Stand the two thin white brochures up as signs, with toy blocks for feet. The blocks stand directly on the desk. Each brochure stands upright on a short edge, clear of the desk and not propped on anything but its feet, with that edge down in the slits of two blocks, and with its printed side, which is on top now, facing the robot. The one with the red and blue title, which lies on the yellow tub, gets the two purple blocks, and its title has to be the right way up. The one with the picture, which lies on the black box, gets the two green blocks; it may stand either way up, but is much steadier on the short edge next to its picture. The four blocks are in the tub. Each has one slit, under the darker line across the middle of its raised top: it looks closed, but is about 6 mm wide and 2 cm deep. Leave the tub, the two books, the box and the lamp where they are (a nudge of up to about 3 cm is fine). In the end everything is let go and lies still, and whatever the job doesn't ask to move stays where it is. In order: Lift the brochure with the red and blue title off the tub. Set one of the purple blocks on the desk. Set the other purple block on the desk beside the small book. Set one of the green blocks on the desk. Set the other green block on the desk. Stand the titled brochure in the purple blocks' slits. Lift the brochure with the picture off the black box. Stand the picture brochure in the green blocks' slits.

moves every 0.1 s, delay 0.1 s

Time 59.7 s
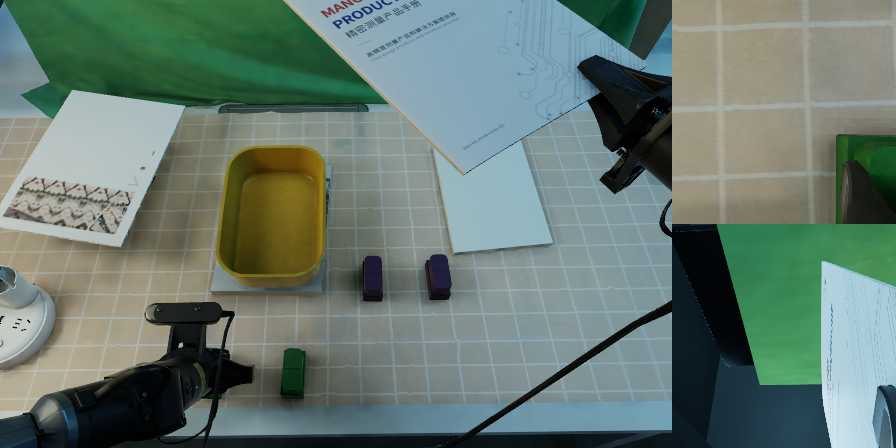C559 R554576335448500586495600497004 L456676299498591540600502501024

L504500502
L503500501
L503499501
L503499501
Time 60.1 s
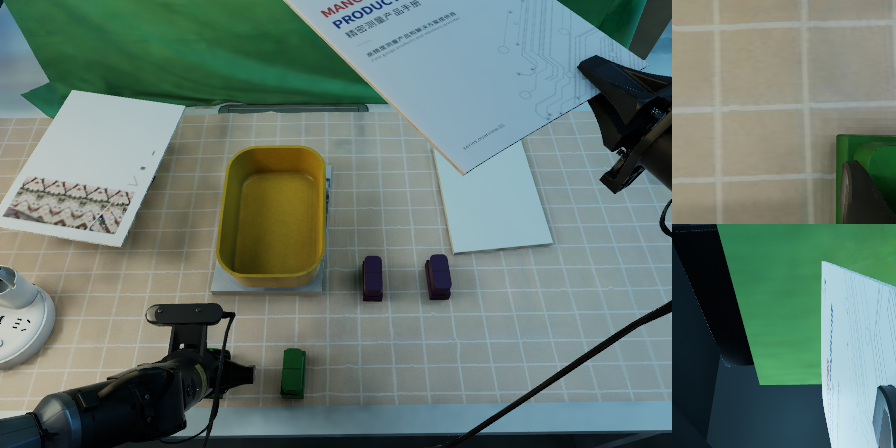C559 R554576335448500586495600497004 L456676299498591541600502501024

L503499501
L503499501
L502499500
L502499501
hold
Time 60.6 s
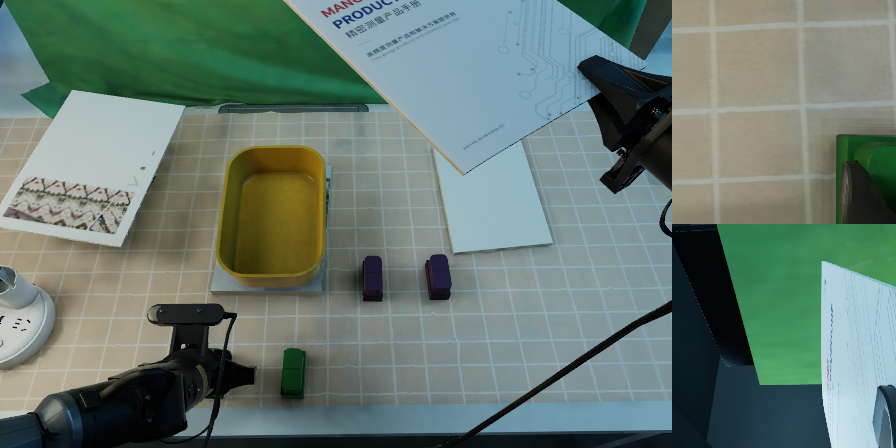C559 R554576335448500586495600497004 L456676299498591541600502500024

hold
hold
R495503497499498501497 L500499500500500499531
R491506494498496501497 L500497500500500499531
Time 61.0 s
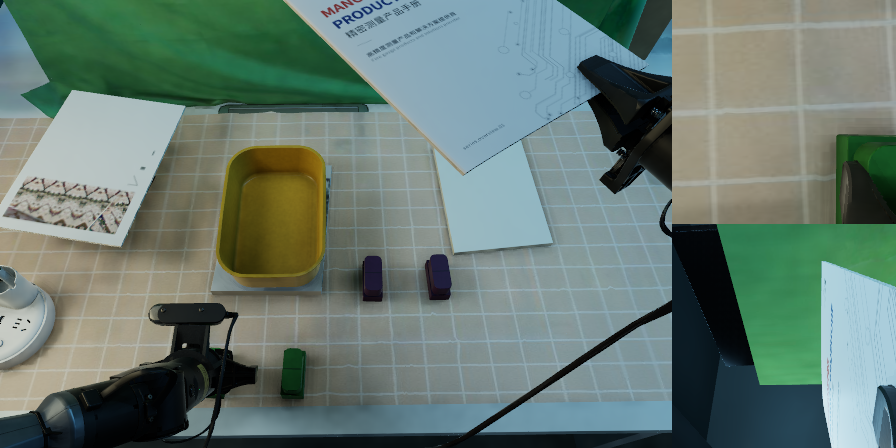C559 R554576335448500586495600497004 L457677299498591541600502500029

R487509492498495501497 L500484500500500499521
R484511490497493501497 L499471501
R483510489498493501497 L501460502501499497500
R484508488498493501497 L501455501500499495500
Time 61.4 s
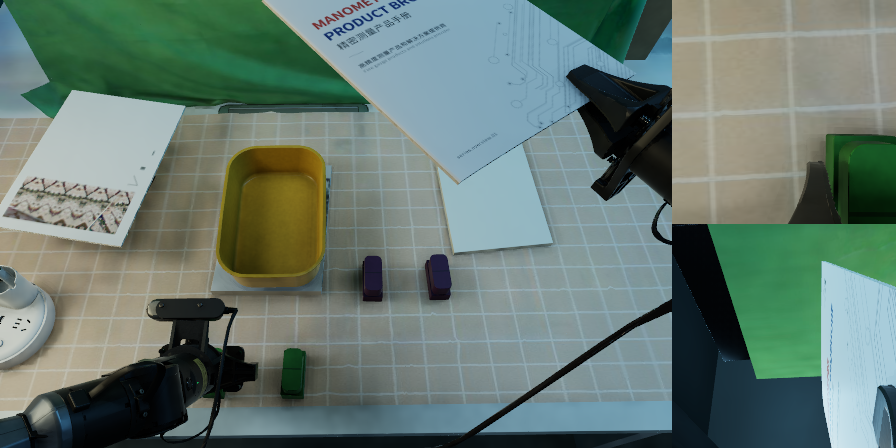C559 R552579334446502584494600494004 L458672300500591541600501499054

R486506488499494501497 L502460501500499494500
R486506488499494501497 L505460501500499489500
R484508488498493501497 L509459502499498484500
R487506489499494501497 L508467502500499486500
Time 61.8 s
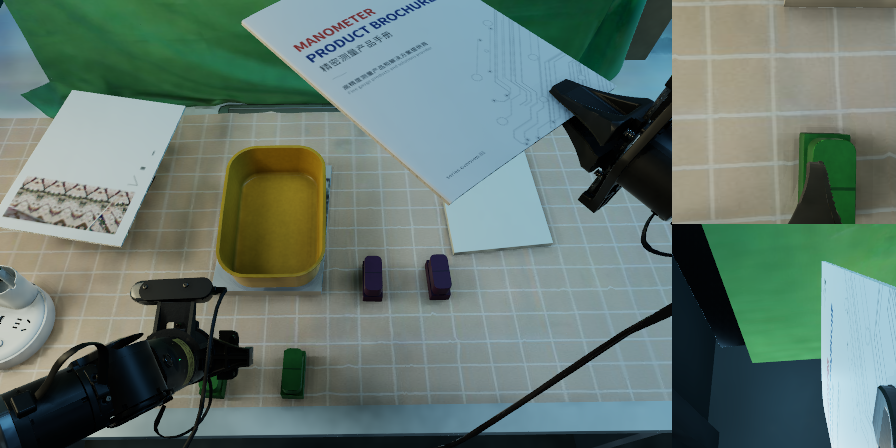C559 R549581332441503581494599491004 L459659300507591540600493501054

R486507489499494501497 L510466502500499484500
R485507488499494501497 L510462502500499482500
R487506489499495501497 L508468502501499485500
R487506488499494500497 L510465501501500483500
